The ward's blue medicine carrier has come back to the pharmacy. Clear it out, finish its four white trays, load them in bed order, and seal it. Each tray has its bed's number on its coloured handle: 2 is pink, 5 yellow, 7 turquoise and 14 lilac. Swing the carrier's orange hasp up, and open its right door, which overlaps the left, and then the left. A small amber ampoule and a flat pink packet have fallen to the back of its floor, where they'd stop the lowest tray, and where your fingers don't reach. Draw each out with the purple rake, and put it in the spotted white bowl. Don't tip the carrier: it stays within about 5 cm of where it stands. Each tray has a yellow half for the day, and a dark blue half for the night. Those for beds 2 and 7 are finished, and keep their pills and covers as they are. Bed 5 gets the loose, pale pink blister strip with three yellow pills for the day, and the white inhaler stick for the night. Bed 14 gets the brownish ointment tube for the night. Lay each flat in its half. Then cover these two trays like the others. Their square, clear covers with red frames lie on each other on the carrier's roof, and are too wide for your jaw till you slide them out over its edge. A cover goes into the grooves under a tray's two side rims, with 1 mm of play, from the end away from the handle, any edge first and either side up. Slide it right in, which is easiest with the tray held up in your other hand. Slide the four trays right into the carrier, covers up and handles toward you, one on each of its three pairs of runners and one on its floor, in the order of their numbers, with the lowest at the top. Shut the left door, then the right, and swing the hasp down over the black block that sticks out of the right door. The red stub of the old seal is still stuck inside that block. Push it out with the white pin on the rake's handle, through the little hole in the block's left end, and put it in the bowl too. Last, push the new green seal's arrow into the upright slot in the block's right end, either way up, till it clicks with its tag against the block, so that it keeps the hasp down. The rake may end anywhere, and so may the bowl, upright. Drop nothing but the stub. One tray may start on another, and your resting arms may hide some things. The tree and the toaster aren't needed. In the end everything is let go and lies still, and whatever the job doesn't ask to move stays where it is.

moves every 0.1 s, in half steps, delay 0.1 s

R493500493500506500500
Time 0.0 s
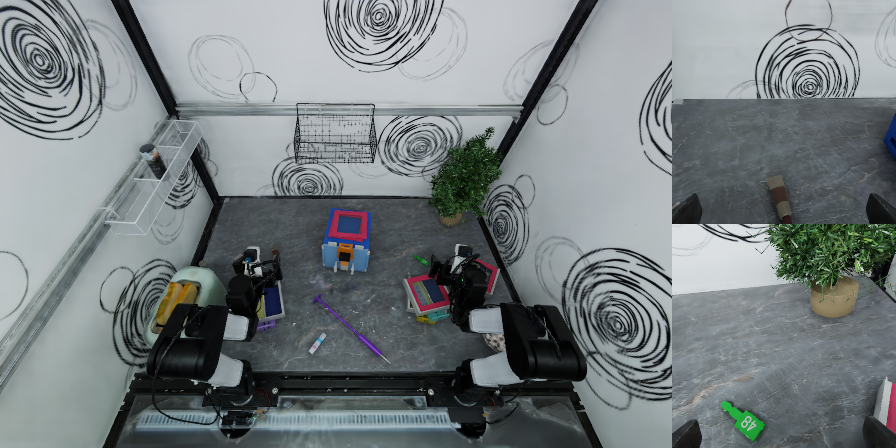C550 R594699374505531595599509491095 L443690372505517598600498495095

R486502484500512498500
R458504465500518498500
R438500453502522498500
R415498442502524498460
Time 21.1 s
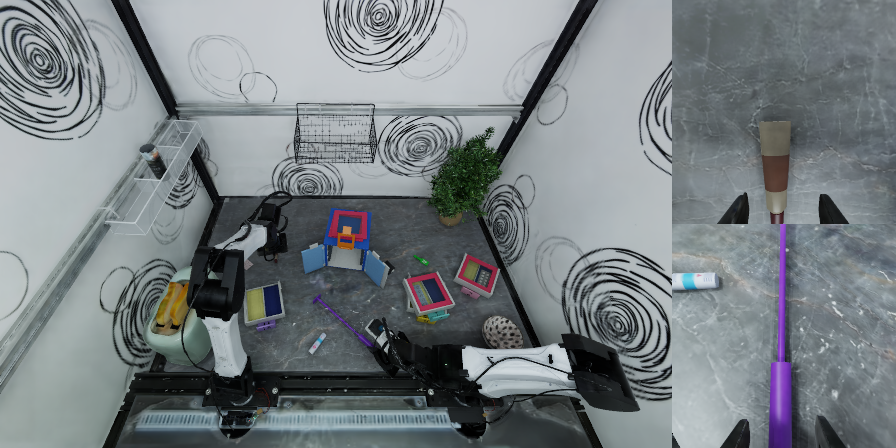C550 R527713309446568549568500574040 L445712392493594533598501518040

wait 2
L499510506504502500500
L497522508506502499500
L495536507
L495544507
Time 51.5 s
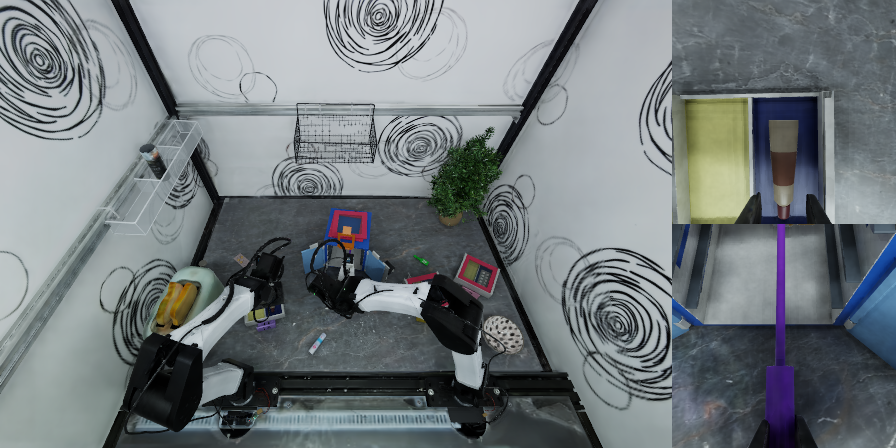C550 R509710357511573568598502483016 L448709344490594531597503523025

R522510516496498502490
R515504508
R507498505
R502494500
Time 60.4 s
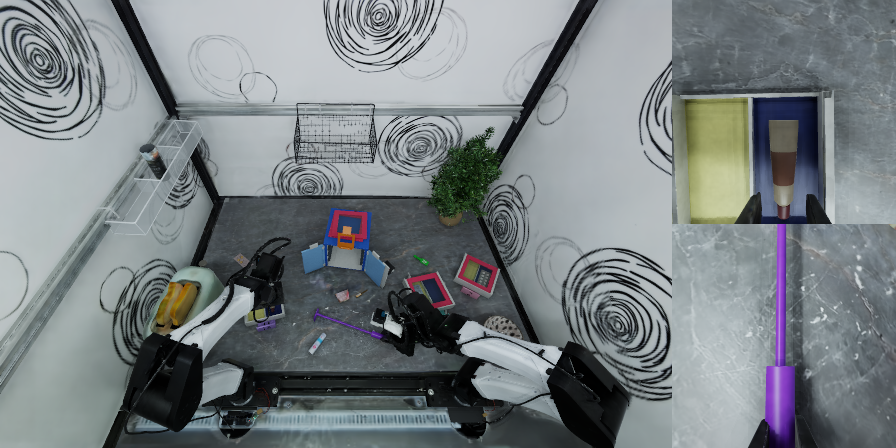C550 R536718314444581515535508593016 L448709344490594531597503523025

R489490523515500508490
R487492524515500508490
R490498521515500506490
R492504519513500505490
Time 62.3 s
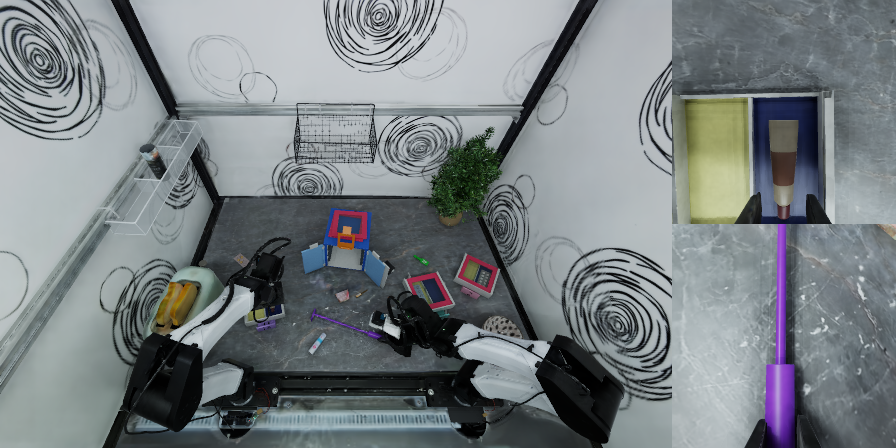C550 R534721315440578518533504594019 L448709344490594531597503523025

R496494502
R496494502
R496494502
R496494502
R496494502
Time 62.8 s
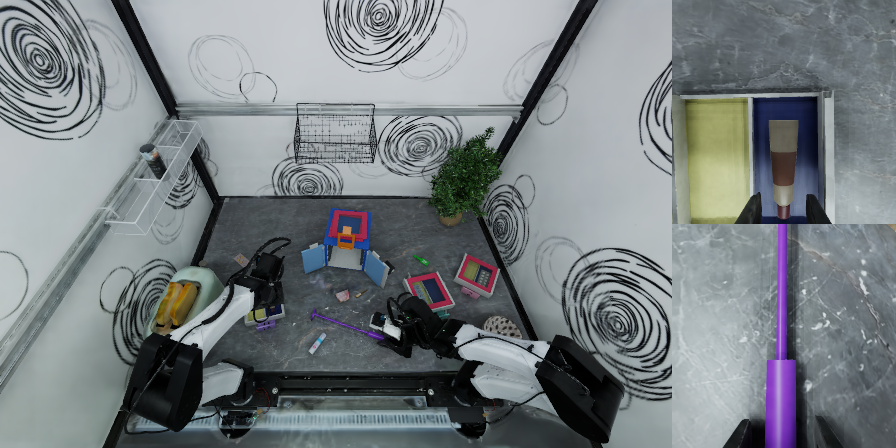C550 R535722315441578518533503594037 L448709344490594531597503523025

R507482493498500498500
R516472484493498495500
R513450490495496495500
R506432503499494494500
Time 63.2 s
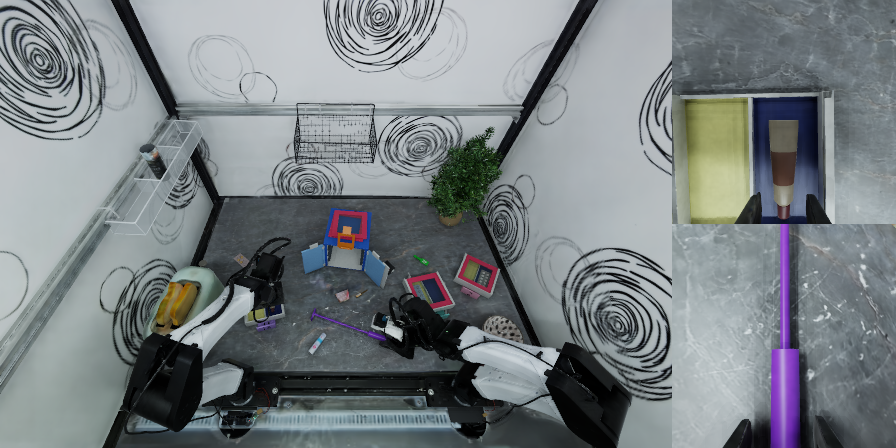C550 R536721314442579518534504594037 L448709344490594531597503523025

R492442519503484488515
R485460530506476481515
R473484541504462465508
R466500550503452453500
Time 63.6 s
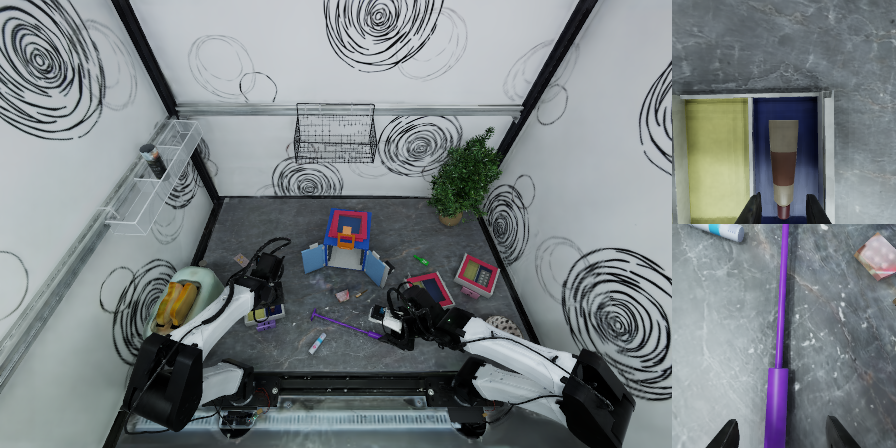C550 R534710317445582516528500596052 L448709344490594531597503523025

R454500568504440445500
R451496578503430439500
R443488583503426437500
R447490581500424434500
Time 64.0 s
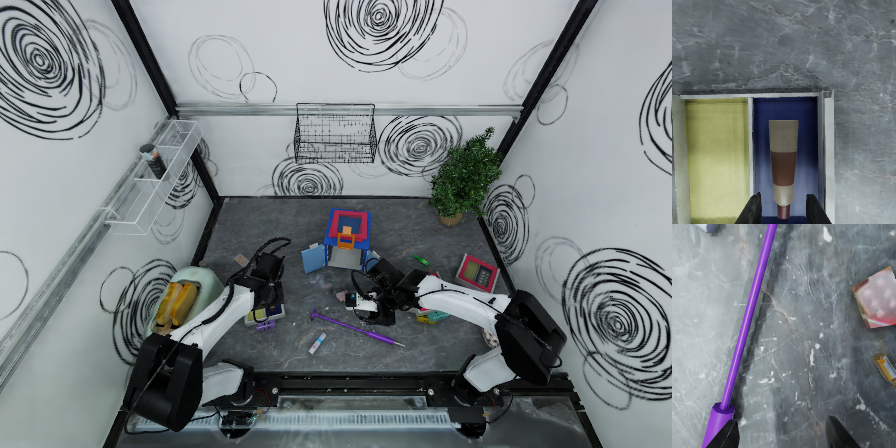C550 R523711331466594505502496600052 L448709344490594531597503523025

R457496565499434440500
R468498554498442446500
R484504536497456458500
R487508528496466468500
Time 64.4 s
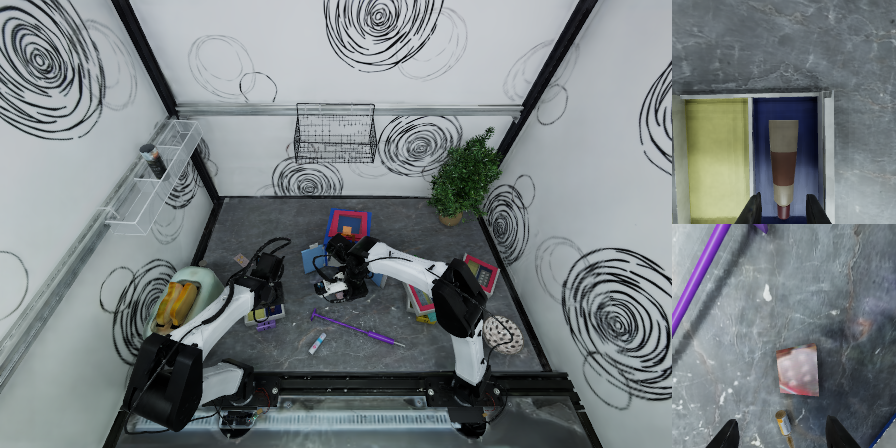C550 R509709347488599504472493596052 L448709344490594531597503523025

R501524508493478477500
R506538497492486485500
R512534486493490489500
R511522487493492493500
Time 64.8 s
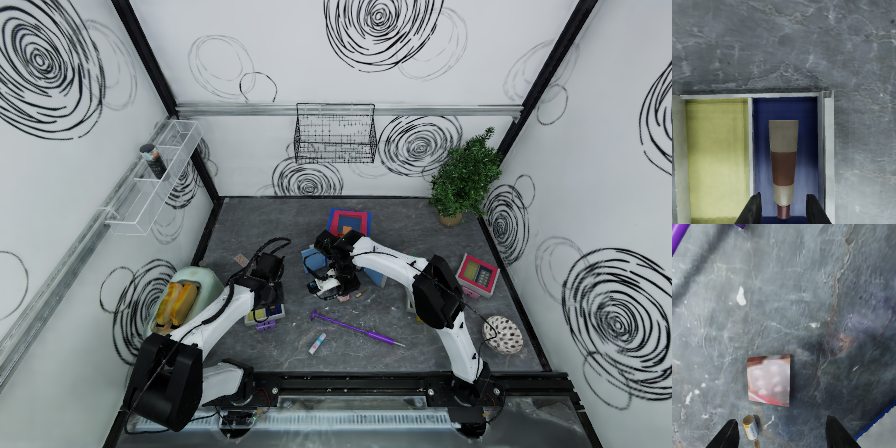C550 R507712351496600504463495593052 L448709344490594531597503523025

R507516489493494495500
R505512491493494495500
R505512493495494495500
R505512493495494495500
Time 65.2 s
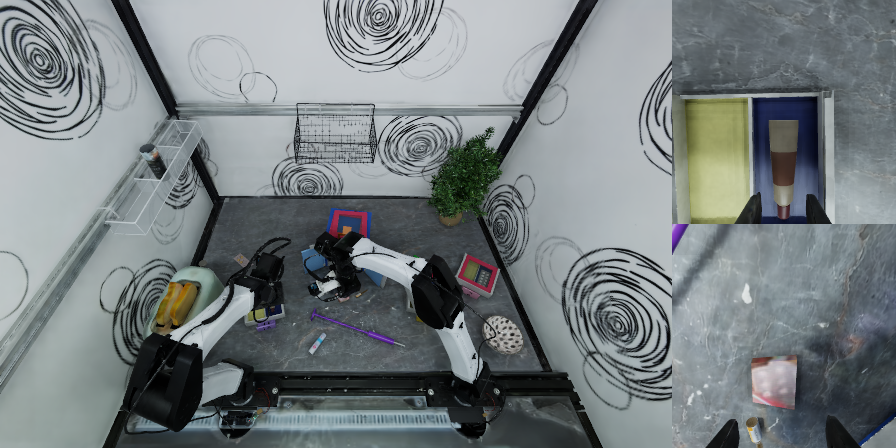C550 R507713351497600503462496593052 L448709344490594531597503523025

R505510493496496496500
R503506494496498496500
R504502496
R502500496
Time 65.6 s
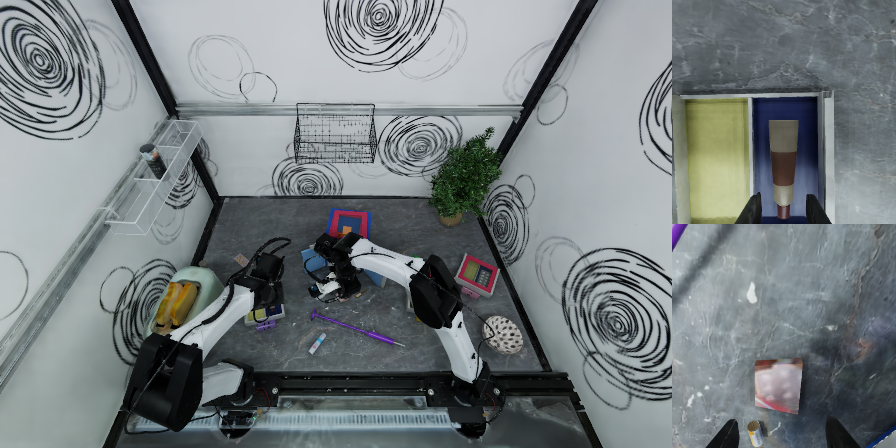C550 R508714350499600502461498592052 L448709344490594531597503523025

hold
R496496500
R496496502
R496498500
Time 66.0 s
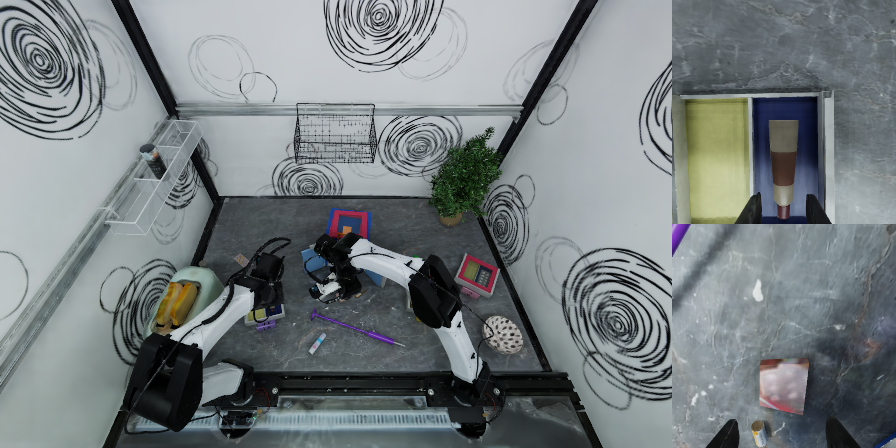C550 R508714350500600501461499592052 L448709344490594531597503523025

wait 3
R494512503500504502500
R491526505500508504500
R492540503500510504500
R496550500500510502500
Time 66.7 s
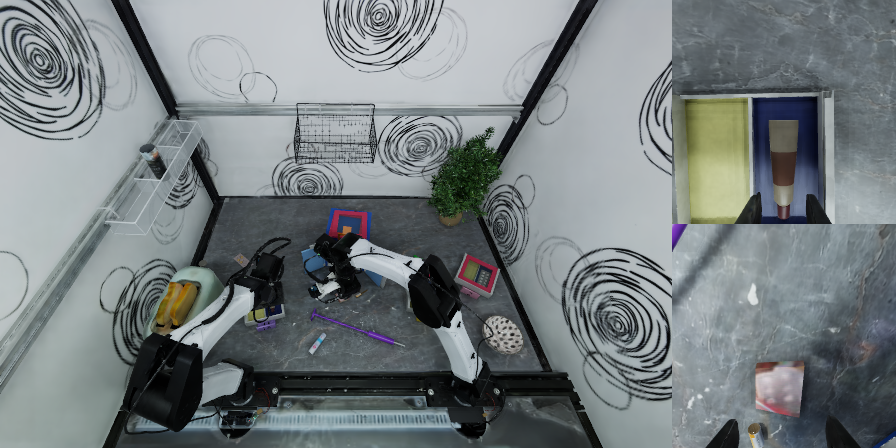C550 R507715350499600501461498592052 L448709344490594531597503523025

R504548498498508500500
R504540498498506498500
R502526498
R502518498
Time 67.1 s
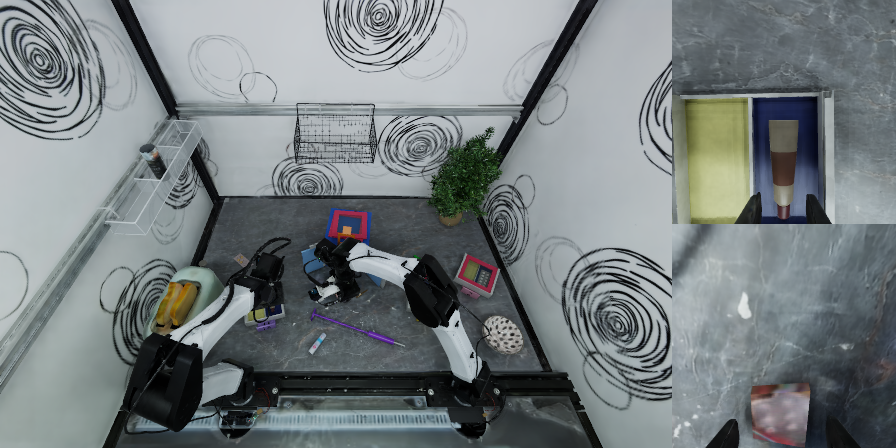C550 R508720350499600501463499593052 L448709344490594531597503523025

R502514498
R504514498
R504514496
R504514496
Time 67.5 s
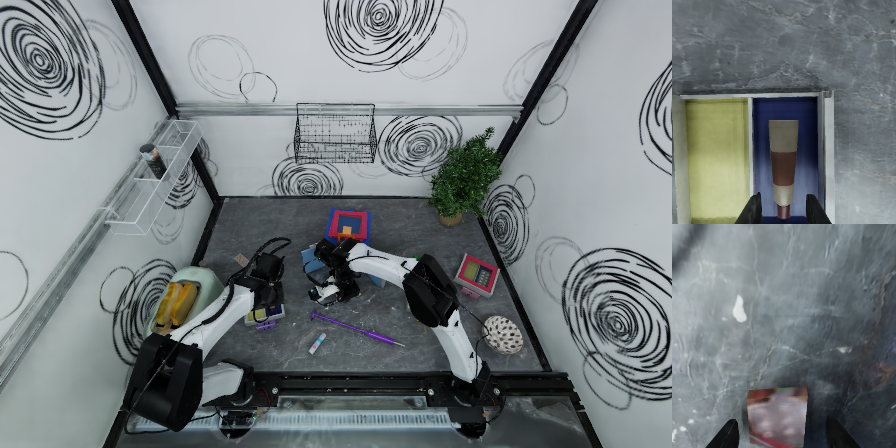C550 R507721350499600501463499593052 L448709344490594531597503523025

R504512496
R502506498
hold
hold
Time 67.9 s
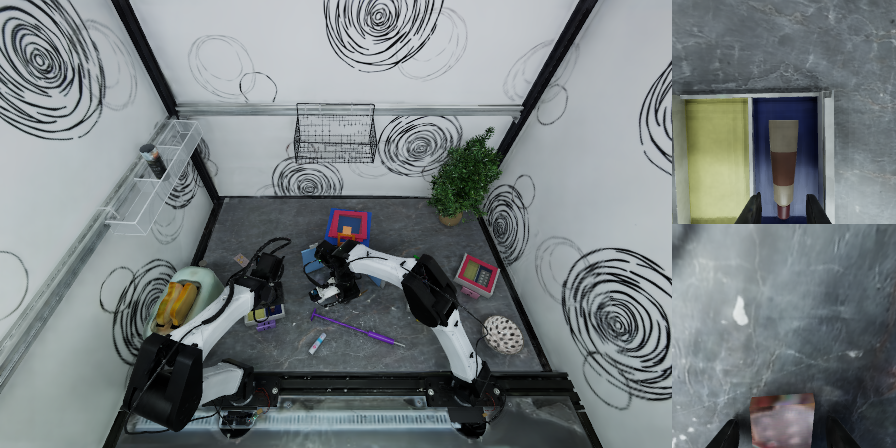C550 R508722350500600500465500594052 L448709344490594531597503523025

hold
R500500500500500500475
R500500500500500500475
R500500500500500500487
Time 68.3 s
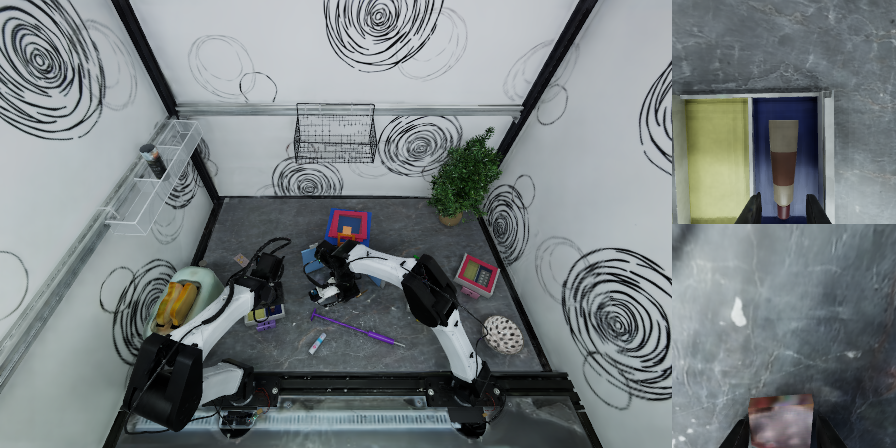C550 R508722350500600501465499594036 L448709344490594531597503523025

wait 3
R500500500500500500506
hold
R505482495498502498500
R511462491496502496500
R523430487495514495500
R529400491498524496500
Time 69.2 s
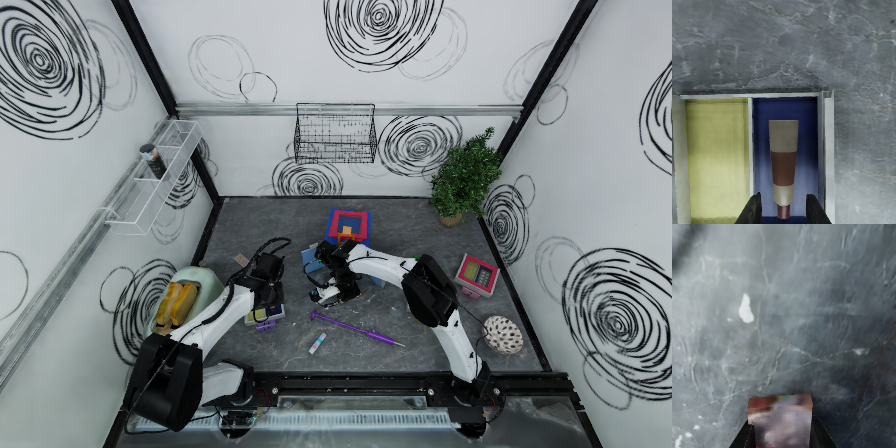C550 R509722349501600499466502594032 L448709344490594531597503523025

R537362492502540498500
R547332488504550500500
R551318490508558503500
R561322491508564503500
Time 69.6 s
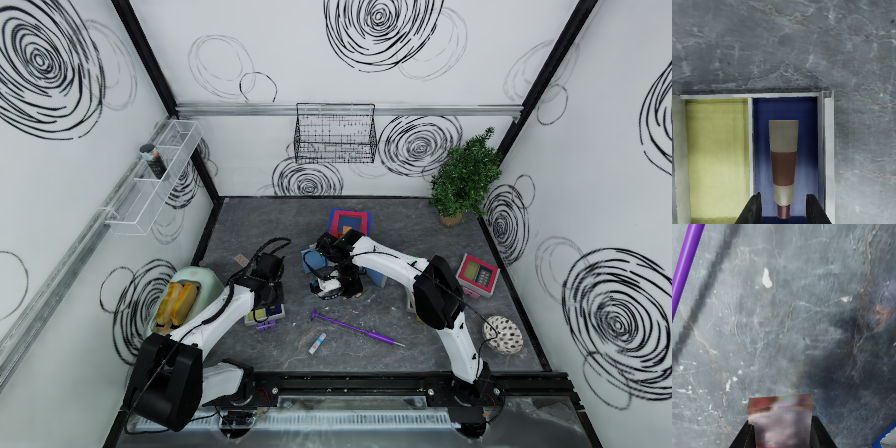C550 R511706347502600498481503598032 L448709344490594531597503523025

R577358491508570503500
R590388491509572505500
R617428482508578503500
R636454476508582503500
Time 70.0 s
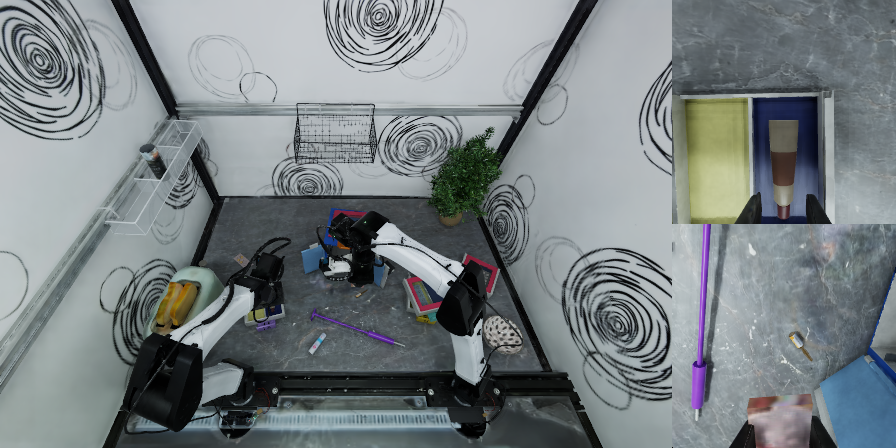C550 R520687345499600501513499599032 L448709344490594531597503523025

R654470470508590501500
R656474472512594503500
R656478474515594504500
R658480471514592502500
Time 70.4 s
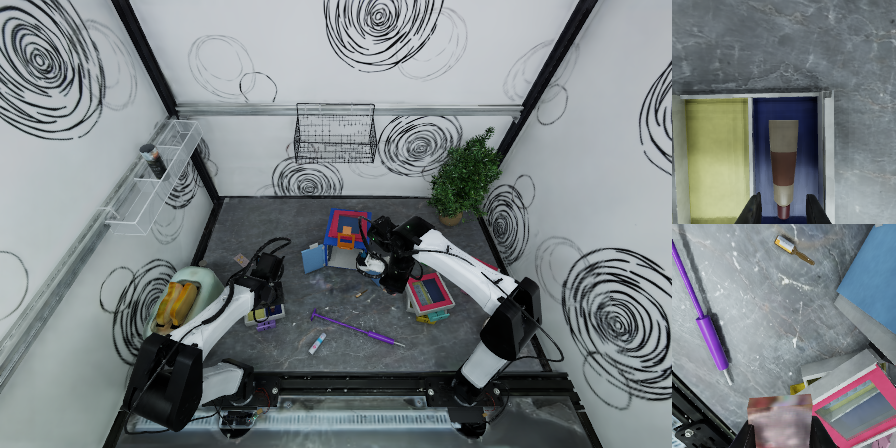C550 R545685337501600500554499584032 L448709344490594531597503523025

R656482474514590502500
R656484472514586500500
R657486467512586499500
R659488463510586499500
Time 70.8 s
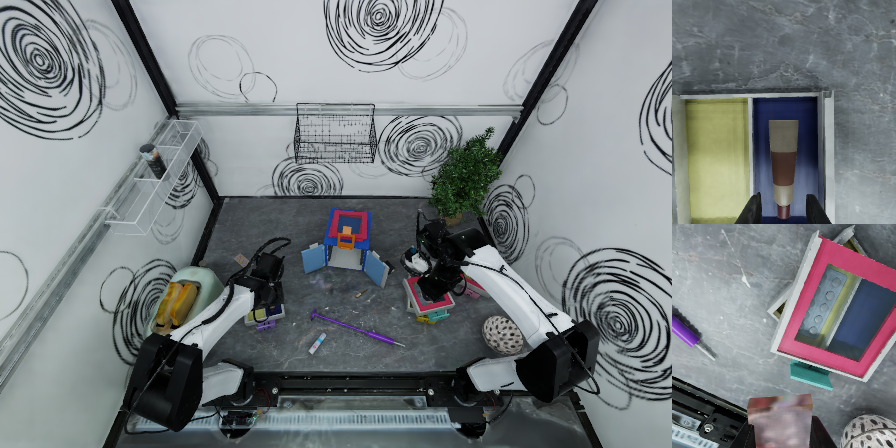C550 R570683332501600503587498549032 L448709344490594531597503523025

R658490459508586499500
R656492455508586499500
R649492452506582497500
R641494453506576499500
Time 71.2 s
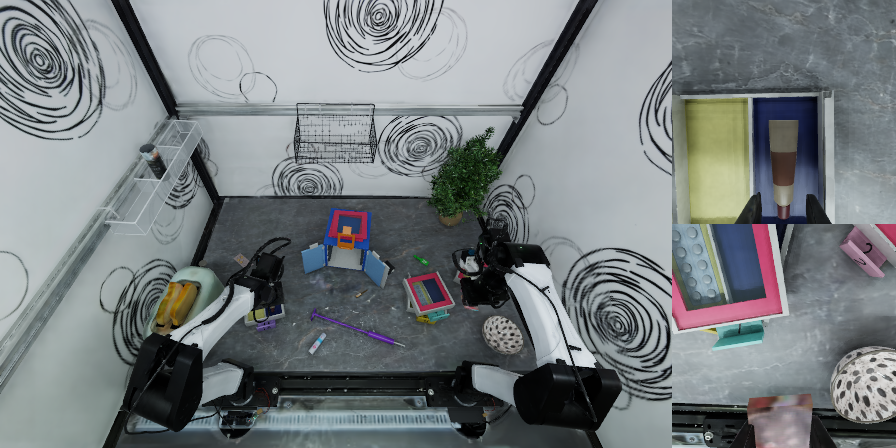C550 R597683326502600505600498497032 L448709344490594531597503523025

R622510457506570499500
R604528460506566497500
R581556468506562497500
R567574474507564495500
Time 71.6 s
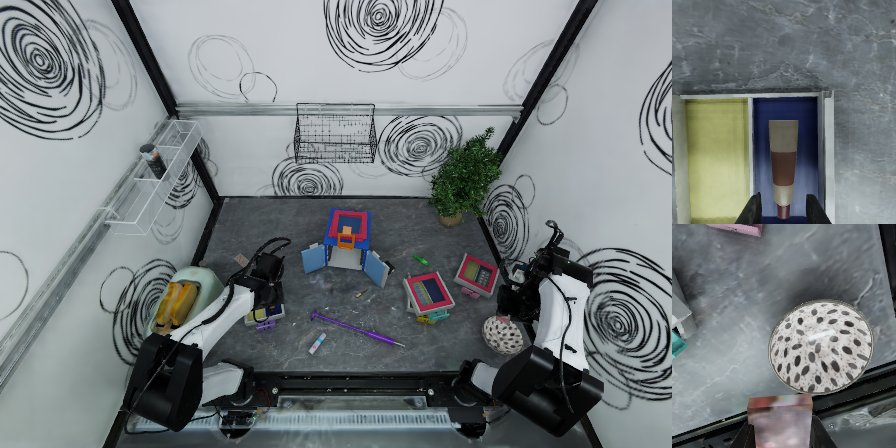C550 R616687318503600503589499455032 L448709344490594531597503523025

R554570484509558493500
R549558492511550491500
R543542505513534488500
R535540510511522489500
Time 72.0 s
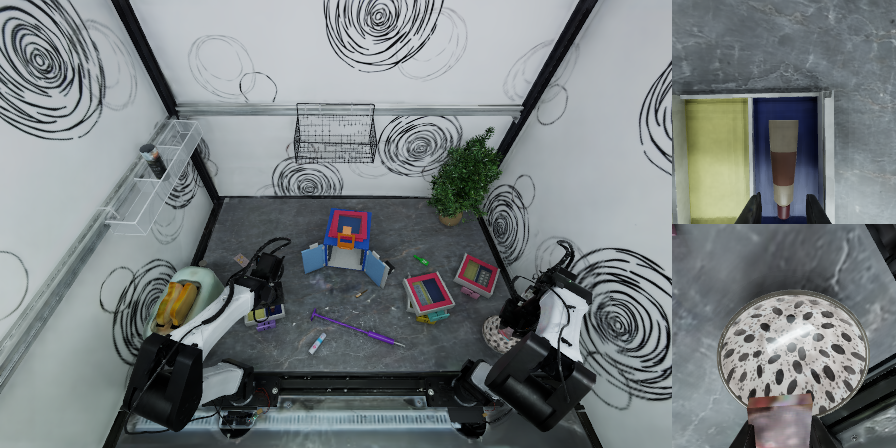C550 R621700313502600502574500432032 L448709344490594531597503523025

R525522511509512489500
R523506509507508489500
R521494508507506489500
R517492506505504491500
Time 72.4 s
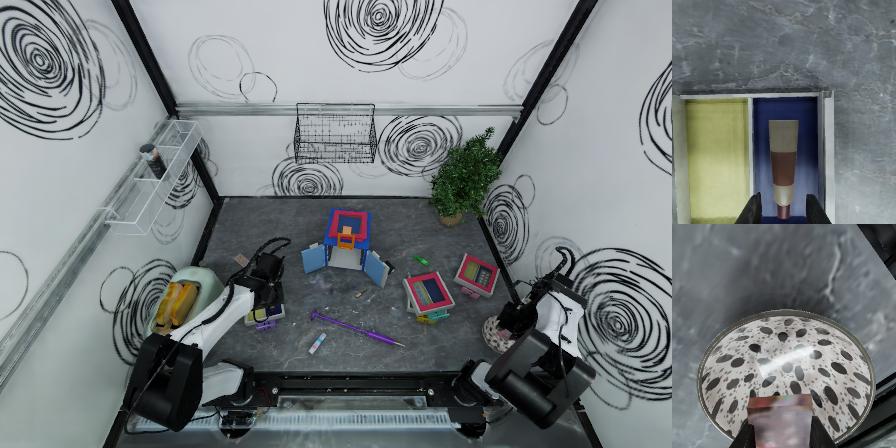C550 R623704314503600503570500428032 L448709344490594531597503523025

R514492502503504494500
R512492501503502494500
R512492501503502494500
R510492501501502494500
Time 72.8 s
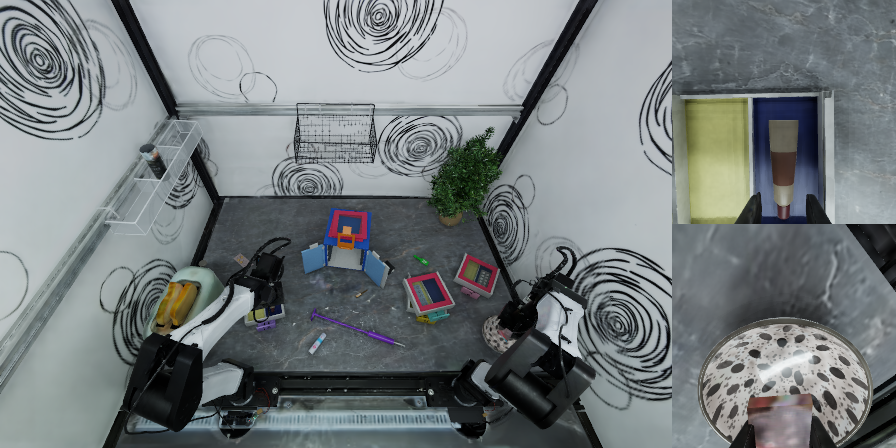C550 R624704314504600505569500427032 L448709344490594531597503523025

R508494499
R504496500
R504496500
R502496500
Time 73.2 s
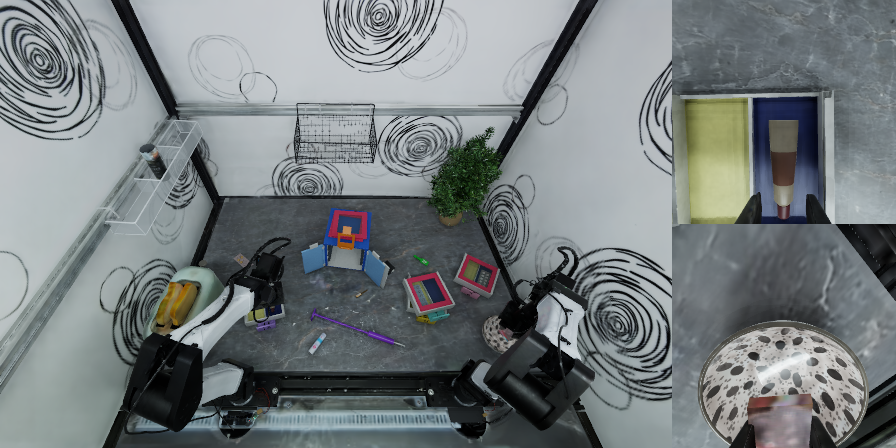C550 R624704315506600505568500427032 L448709344490594531597503523025

hold
hold
R500514502
R500530504502498500500
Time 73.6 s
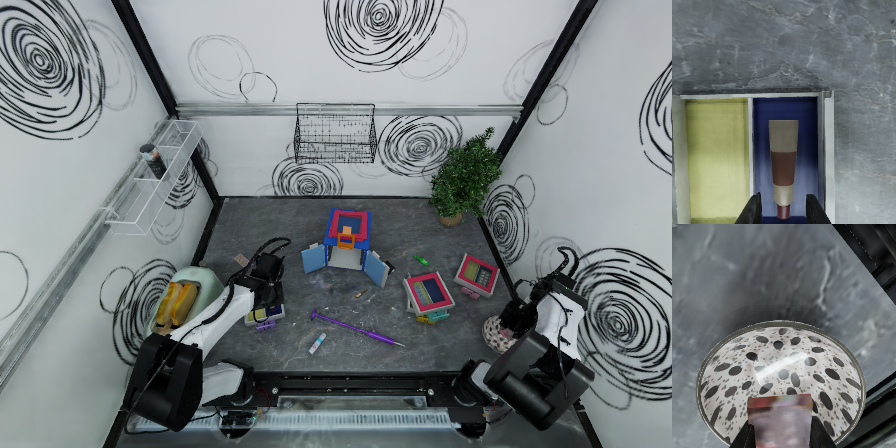C550 R625704314506600505568499427032 L448709344490594531597503523025

R498550502
R496564500
R498564502
R501562506
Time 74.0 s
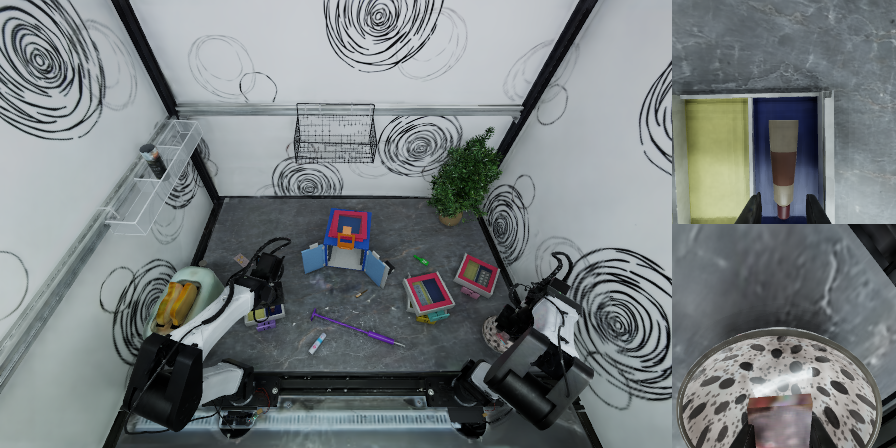C550 R624710314506600505568499427032 L448709344490594531597503523025

R503542508
R501524506
R500512504
R496512500
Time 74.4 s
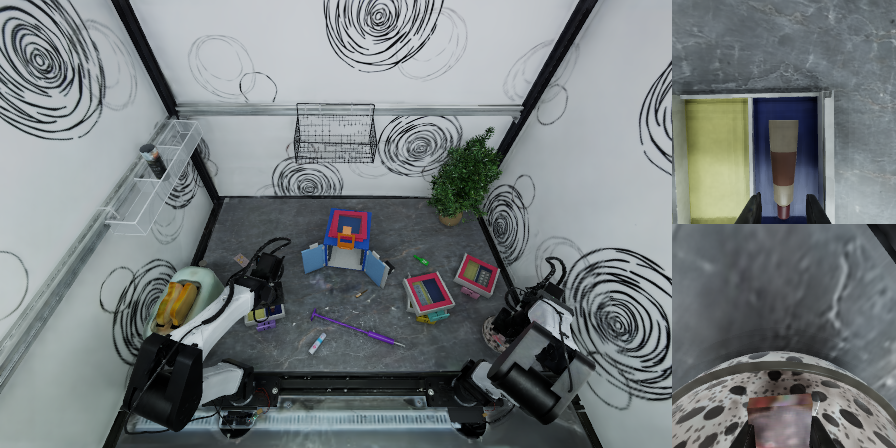C550 R625715314507600506568499427032 L448709344490594531597503523025

R492512499
R490512497
R492510497
R494508497
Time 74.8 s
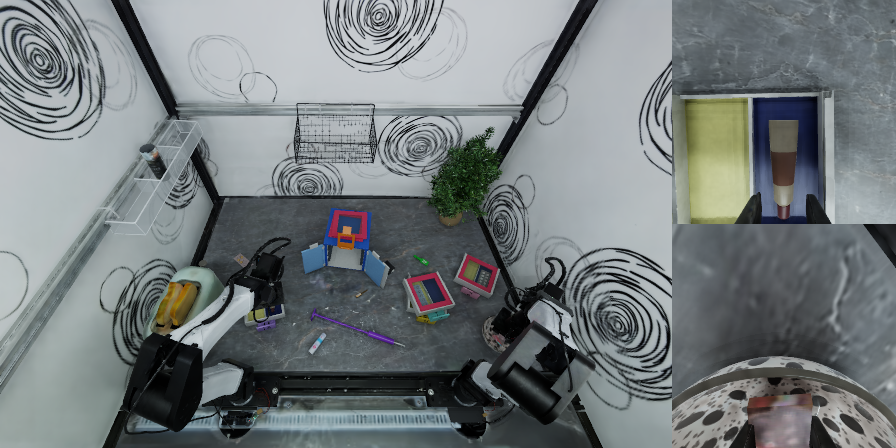C550 R625716315508600506568499427032 L448709344490594531597503523025

R496504498
hold
hold
hold
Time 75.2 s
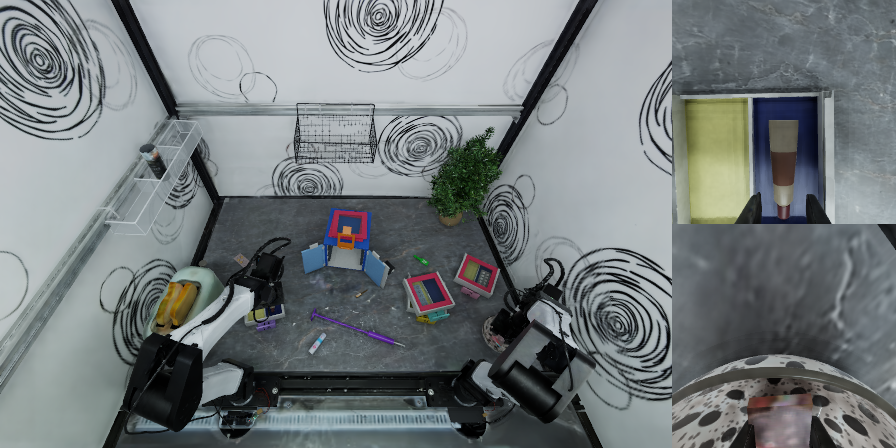C550 R625716314507600505568499427032 L448709344490594531597503523025

R500500500500500500514
R500500500500500500509
hold
hold
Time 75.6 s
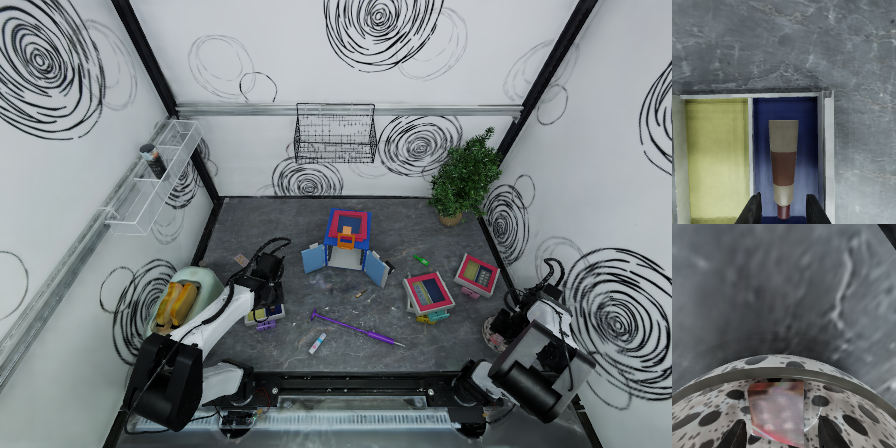C550 R625716314507600505568499427042 L448709344490594531597503523025

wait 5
R500480500
R502460498
R502424502500498500500
R501392506502494498500
